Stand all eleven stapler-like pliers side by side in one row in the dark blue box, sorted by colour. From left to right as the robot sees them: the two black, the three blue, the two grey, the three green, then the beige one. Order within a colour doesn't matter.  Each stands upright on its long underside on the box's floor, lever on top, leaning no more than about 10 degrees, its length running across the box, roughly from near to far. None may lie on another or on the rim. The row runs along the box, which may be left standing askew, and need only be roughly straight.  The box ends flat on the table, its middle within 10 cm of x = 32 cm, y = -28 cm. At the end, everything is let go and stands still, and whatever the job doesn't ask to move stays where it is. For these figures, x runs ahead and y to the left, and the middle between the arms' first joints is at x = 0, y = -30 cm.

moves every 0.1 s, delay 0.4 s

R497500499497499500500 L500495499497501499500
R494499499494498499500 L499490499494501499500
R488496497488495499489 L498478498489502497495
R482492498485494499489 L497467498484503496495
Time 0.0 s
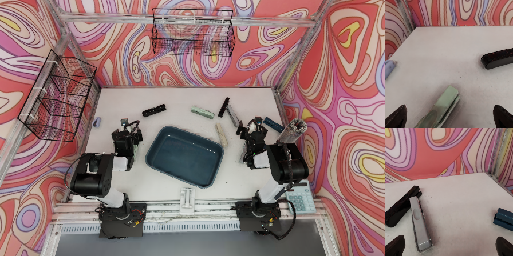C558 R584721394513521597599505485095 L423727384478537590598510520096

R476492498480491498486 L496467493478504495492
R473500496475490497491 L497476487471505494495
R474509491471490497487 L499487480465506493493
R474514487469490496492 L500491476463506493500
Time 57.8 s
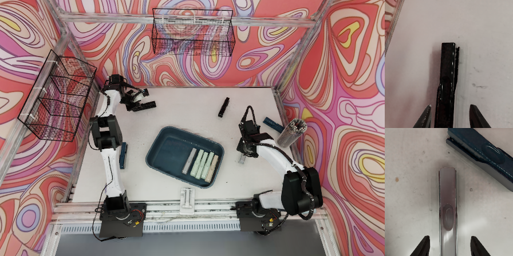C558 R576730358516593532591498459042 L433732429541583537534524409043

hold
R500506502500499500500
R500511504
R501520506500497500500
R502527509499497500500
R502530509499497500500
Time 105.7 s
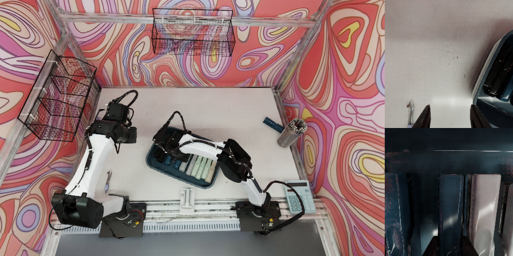C558 R494739352508597525593502463024 L437698356498592539600500503044

R511503496498500497490 L500498501
R511503496498500497490 L500498501
R511503496498500497490 L500498501
R511503496498500497490 L500498501
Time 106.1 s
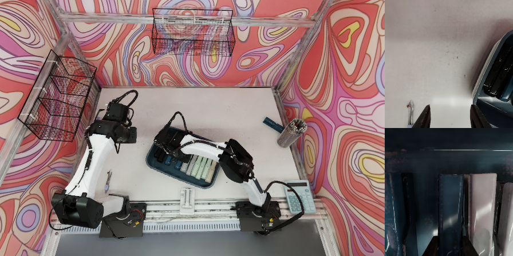C558 R495739352508596525593502463024 L437698356499592540600500503044

R511503496498500497490
R511503495498500497490
R509503496498499497490
R506502496498499498490
R505502497498499498490
R505502497498499498490
R504502497
R504502497
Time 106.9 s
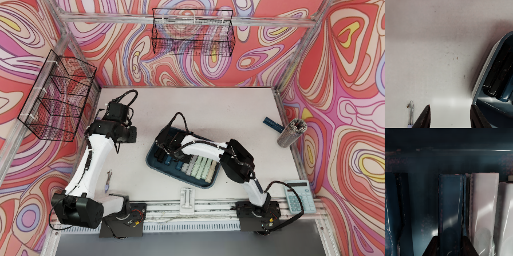C558 R497739351509596525593501462024 L437698356499592540600500503044

R504502497
R504502497
R504502497
R504502497
R504502497
R504502497
R504502497
R504502497
R504502497
R504502497
R504502497
R498502499
R492502502
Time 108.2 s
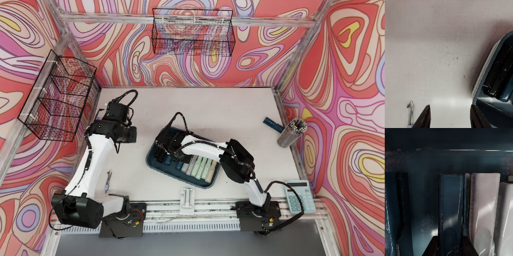C558 R497739351509596525593501463025 L437698356499592540600500503044

R484502506
R475502509
R469502512500501503490
R464503514502501506490
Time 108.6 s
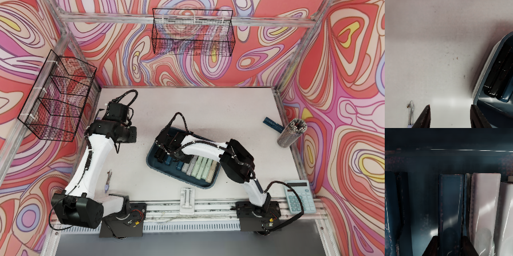C558 R497739351510596524593499464025 L437698356499592540600500503044

R466506513502501508490
R469508511503501509490
R472508510503502509490
R472509510503502510490
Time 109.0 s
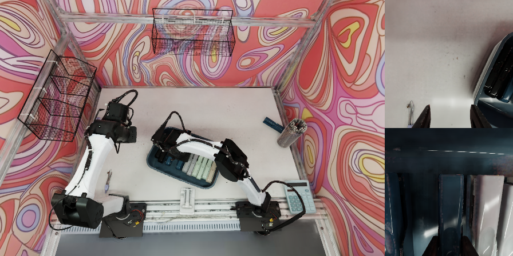C558 R496739352517596521593491464024 L437698356499592540600500503044

R473508510504502510514
R473508510504502510508
R473508510504502510505
R474502510505502511500
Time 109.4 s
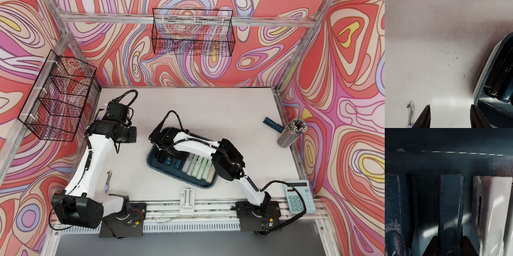C558 R495739353519596520593489464024 L437698356499592540600500503044

R474497511505501512500
R474496511506501511500
R475496511506502511500
R475495512506502511500
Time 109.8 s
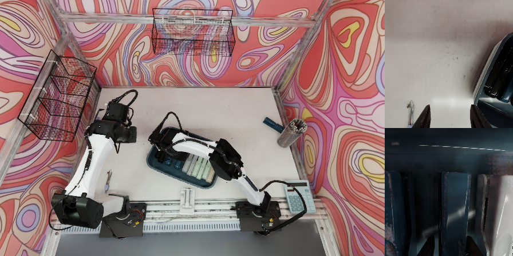C558 R494742352520596519593488464032 L437698356499592540600500503044

R475495512506502511500
R475495512506502511500
R475495511506502511500
R475486511506502511500
R477477511506501510500
R477464511505501510500
R481454509505501509500
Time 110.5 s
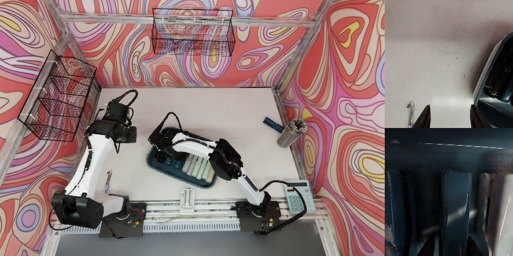C558 R494742352519596519593488464032 L437698356499592540600500503044

R495456511504498507500
R510463513503495506500
R523468515502491505500
R529467521503489507500
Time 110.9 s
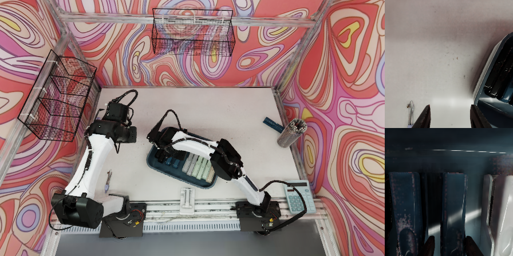C558 R491737354516597520593492464032 L437698356499592540600500503044

R527467526504487510500
R509473522506489511500
R506476523506488511504
R509478524506487511500
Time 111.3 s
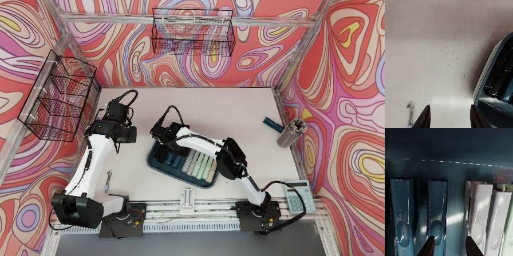C558 R499731354518597518594488469032 L437698356499592540600500503044

R517477525506485510500
R510475524507489511500
R509474527508488511500
R512476526507486511500
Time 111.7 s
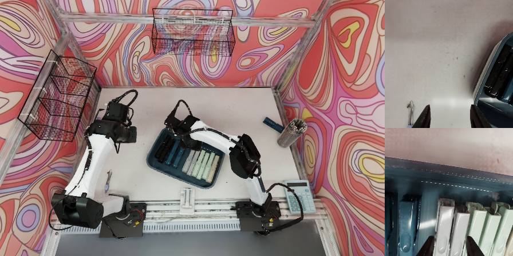C558 R510727359516597517597488478034 L437698356499592540600500503044

R519478526506484510500
R512478525507488510500
R511478527509487510500
R513480527509485509500
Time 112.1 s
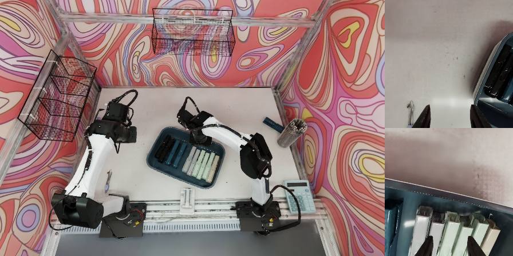C558 R520724362513598515599489489035 L437698356499592540600500503044

R520480528508484509500
R513480528509488509500
R513480529509487509506
R515482528509485509506
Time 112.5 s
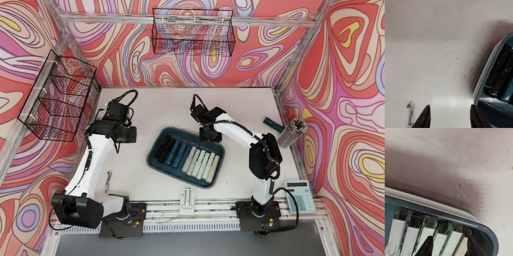C558 R531722366510599513600490500035 L437698356499592540600500503044

R522483530509483508500
R516482528510487508500
R515482529511486508500
R516482530511484508500
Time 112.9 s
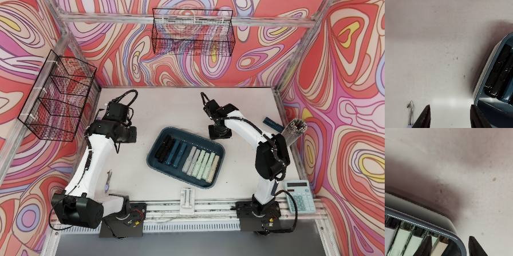C558 R541721369507599511599492510039 L437698356499592540600500503044

R523483532510482507500
R518483530511486506500
R518483531511485506500
R518483532511484506500
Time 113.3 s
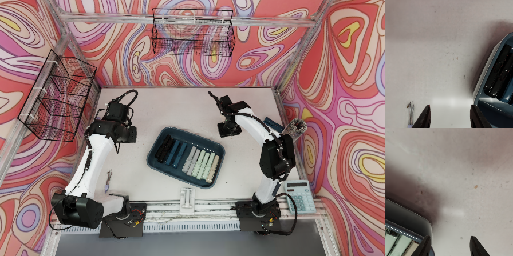C558 R551721373503600509598495521041 L437698356499592540600500503044

R525482535511483506500
R519483533511487505500
R519486533510486505505
R521491532508484504505
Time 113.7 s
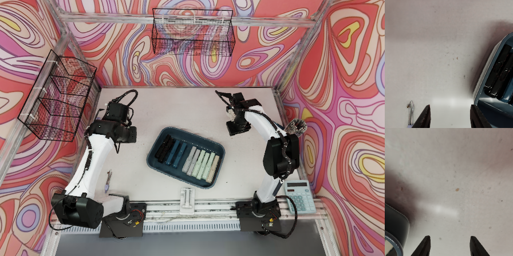C558 R561721376500600508594498533041 L437698356499592540600500503044

R528492535508483504500
R522491531509488504500
R522492530509487503500
R523493532509486503500
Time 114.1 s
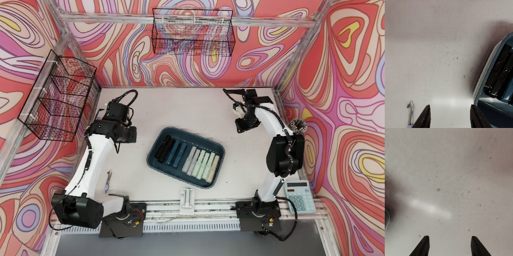C558 R571720381496600508590500543044 L437698356499592540600500503044

R530495536509486503500
R524495532509489503500
R525497530509490503500
R526498530509489503500
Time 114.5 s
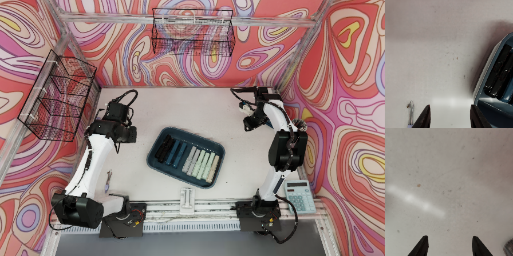C558 R581721385494600507585502552045 L437698356499592540600500503044

R531500534509488503500
R525499530509491502500
R527500529508491502500
R527500529508490502500
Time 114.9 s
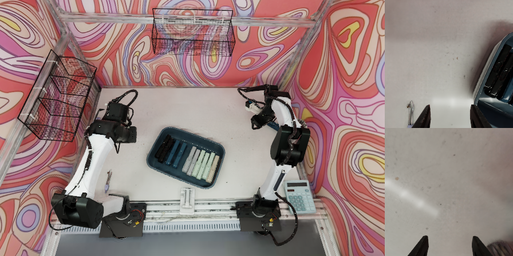C558 R592723389492599506580503560045 L437698356499592540600500503044

R532502534509489502500
R526501528508492501500
R525501525508493501500
R521498524508493501500
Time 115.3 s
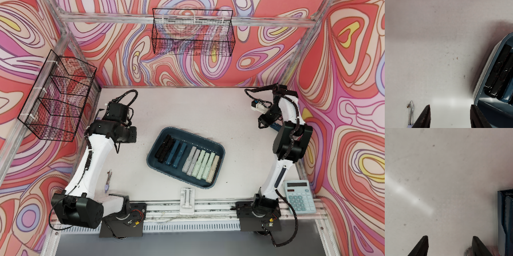C558 R602726393490599504575505565045 L437698356499592540600500503044

R521498527508493501500
R519499525508493501500
R517500521507495501500
R511498518507496501500
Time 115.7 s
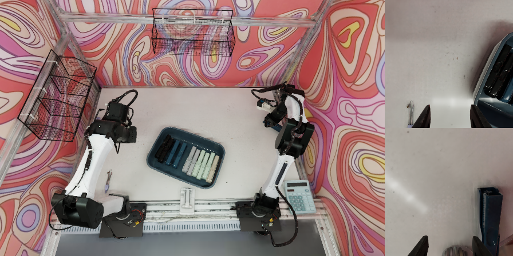C558 R611729397489599504571505570045 L437698356499592540600500503044

R508496519507497501500
R507496519507497501500
R509496520508497501500
R509497518507498501500
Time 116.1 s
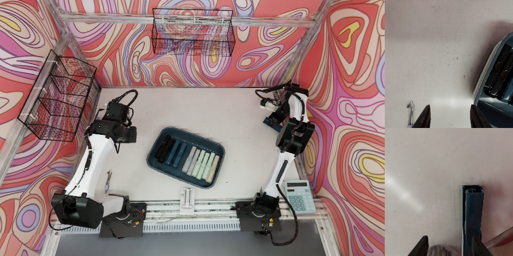C558 R617731401488599504567505574045 L437698356499592540600500503044

R510497518507498501500
R509497519507498501500
R506497517507499501500
R503496515507499501500
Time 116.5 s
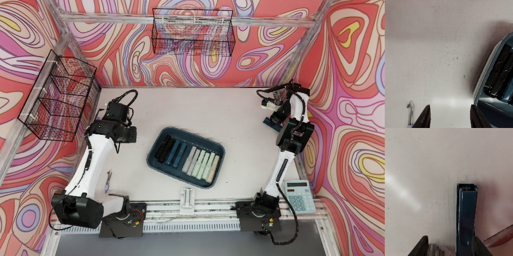C558 R619731402488599503565505576045 L437698356499592540600500503044

R501495515507500501500
R501495515507500501500
R501495516508500501500
R501495516508500501500
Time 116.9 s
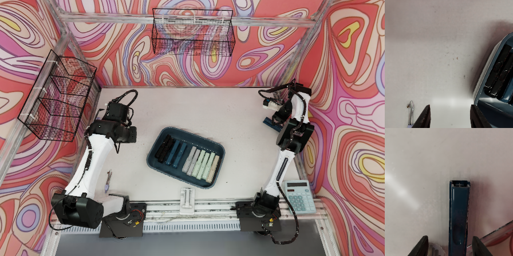C558 R622732403488599503564505577045 L437698356499592540600500503044

R501495517508500501500
R501495517508500501500
R502495517508500501500
R502495517508500501500
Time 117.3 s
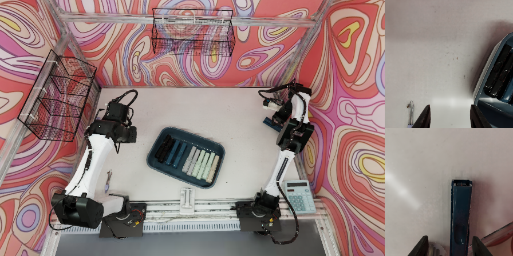C558 R622732402487599502563506577045 L437698356499592540600500503044

R502495516508501500500
R502495517508501500500
R502495516508501500500
R502495516508501500500
R502495516508501500500
R502495517508501500500
R502495516508501500500
R502495515507501500500
R502495515507501500500
R502495514507501500500
R502495514507501500500
R501503514507501500507
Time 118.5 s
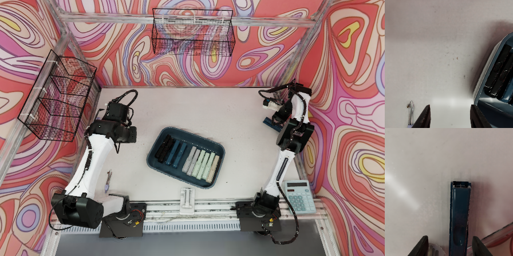C558 R622732403487599503563506577045 L437698356499592540600500503044

R500511514506501500507
R499520514506501500510
R500521517508501499506
R501520518509501499500
R502514520510501499500
R503502522511501498500
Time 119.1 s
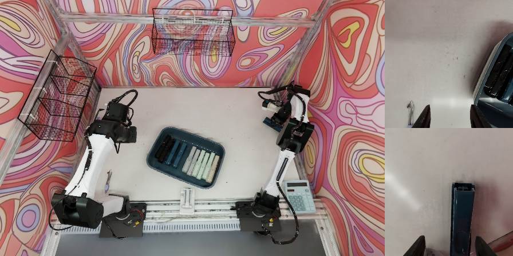C558 R621736402486599502563507577053 L437698356499592540600500503044

R503495522510501498500
R502495519509501499460
R501495518508501499460
R500495515507501500470
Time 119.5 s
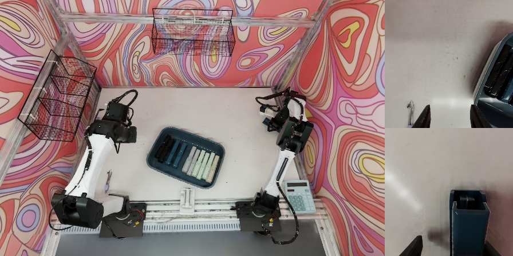C558 R621745401485599500563509577057 L437698356499592540600500503045

R500495514507501500484
R500495514507501500484
R500495514506501500485
R500495513506501500490
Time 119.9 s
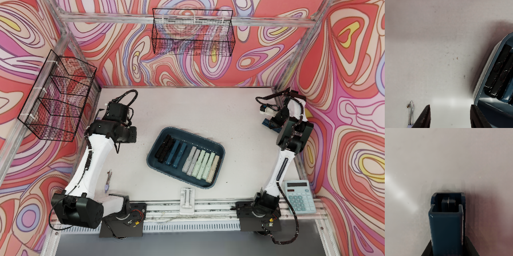C558 R621745403486599503563506577026 L437698356499592540600500503045

R500495514506501500490
R500495514506501500490
R500495514506501500490
R500486514507502500490
